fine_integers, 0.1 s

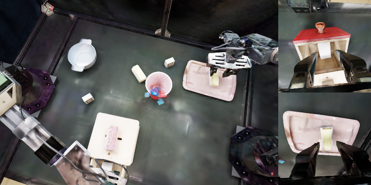R 271 -270 56, -2 -1 -100, 16 -99 1, 44. L -206 51 85, -2 10 -100, -6 99 10, 48. Camera -116 -45 723, 32 9 -94, 27 -96 0
27132,-26982,5624,31216,2567,-327,4354,-20597,5055,8511,958,-31217,-1505,4808

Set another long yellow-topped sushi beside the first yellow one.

27130,-26921,4090,31222,2530,-316,4352,-20490,4796,8108,1127,-31297,-1366,4884
